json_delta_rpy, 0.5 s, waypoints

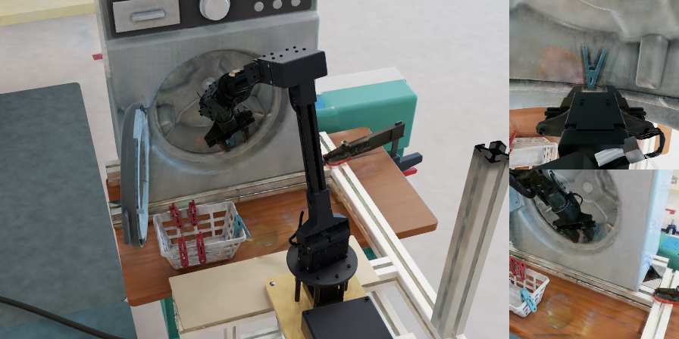R 372 33 130, 36 -28 -89, 13 -93 34, 30. Camera -645 296 915, 74 -22 -63, -29 -96 0

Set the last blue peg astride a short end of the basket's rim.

{"arm": {"position": {"x": 17.5, "y": -2.2, "z": -7.1}, "rotation": {"roll": -0.5, "pitch": -0.1, "yaw": 0.0}, "grip": 0.63}}
